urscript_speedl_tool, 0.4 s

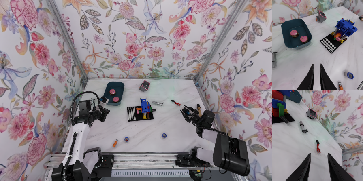R 365 763 445, -41 31 86, 62 -60 51, 42. L -190 709 395, 45 64 62, 84 -7 -54, 16. Camera 882, 1 77 63, 100 -1 0

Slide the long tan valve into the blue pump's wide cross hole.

speedl(in_tool([-0.079, 0.063, -0.025, -0.19, -0.36, 0.57]), a=5) # right
rq_move(140) # right
speedl(in_tool([0.001, -0.001, -0.003, -0.01, 0.01, 0.01]), a=5) # left
rq_move(214) # left
